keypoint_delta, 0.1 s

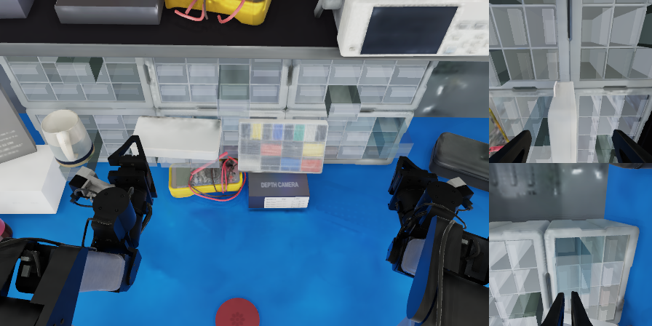R 338 663 535, 9 11 99, -3 99 -11, 9. L -206 629 526, -1 -4 100, 0 -100 -4, 81. Camera 820, 1 78 63, 100 -1 0

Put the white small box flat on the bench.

R499499507499500499499491500 L499503526500510502499501497
